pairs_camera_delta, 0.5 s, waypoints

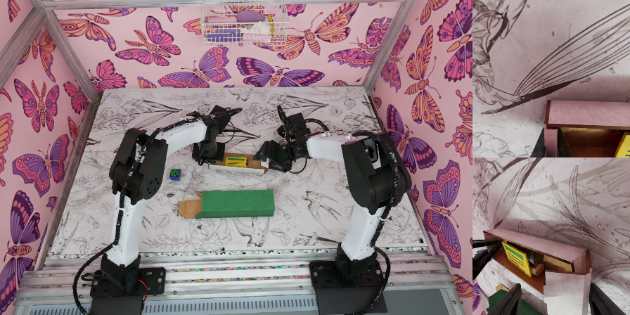R 92 14 983, -60 24 76, 77 43 47, 61. L -91 12 1015, -1 41 91, 99 10 -3, 8. Camera 877, 0 -54 -84

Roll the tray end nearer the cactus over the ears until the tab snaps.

R: position x=-2 y=-2 z=-2 rotation rx=+0.8 ry=-1.3 rz=-0.4 grip=-1 | L: position x=+0 y=+0 z=+0 rotation rx=+0.0 ry=+0.2 rz=+0.3 grip=-6
